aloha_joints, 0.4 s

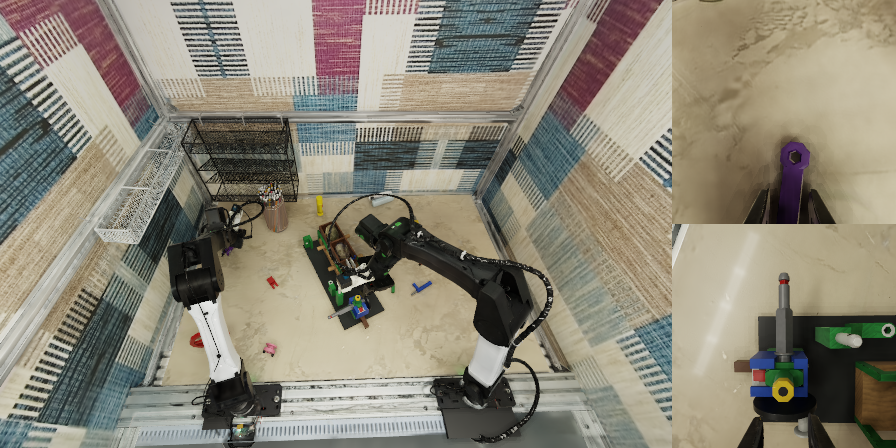R joints 40 105 90 -69 -22 -73, 244 -24 143, -17 35 -92, 91 41 -1, 28. L joints 14 129 85 -6 7 27, 545 428 17, 64 5 -76, -18 -96 -21, 24. Camera -111 61 889, 62 -2 -78, -3 -100 0
[0.249, 2.247, 1.478, -0.096, 0.125, 0.466, 0.26, 0.696, 1.829, 1.571, -1.199, -0.377, -1.279, 0.30]

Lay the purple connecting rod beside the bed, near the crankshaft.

[0.248, 2.248, 1.486, -0.107, 0.121, 0.466, 0.00, 0.696, 1.829, 1.571, -1.199, -0.377, -1.279, 0.30]
